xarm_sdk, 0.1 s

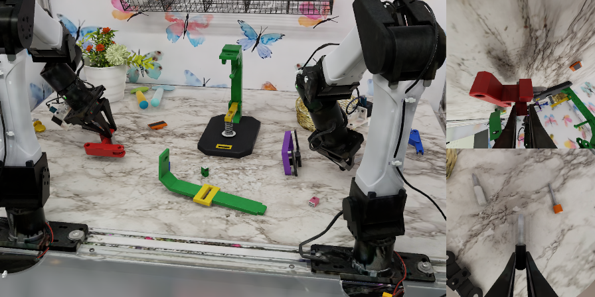R 289 -278 41, 35 -35 -87, -68 -73 2, 15. L 309 255 72, 18 -50 -85, 94 -18 30, 16. Camera -722 -154 617, 87 12 -48, 14 -99 0
right.set_servo_cartesian([289.4, -278.1, 41.1, 179.0, -29.3, -42.7])
right.set_gripper_position(139)
left.set_servo_cartesian([309.2, 254.6, 72.0, 160.4, 25.8, 70.0])
left.set_gripper_position(147)

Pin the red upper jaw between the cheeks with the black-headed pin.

right.set_servo_cartesian([293.9, -276.6, 50.8, 180.2, -29.9, -43.4])
right.set_gripper_position(33)
left.set_servo_cartesian([315.1, 254.5, 85.5, 158.7, 25.5, 69.3])
left.set_gripper_position(2)
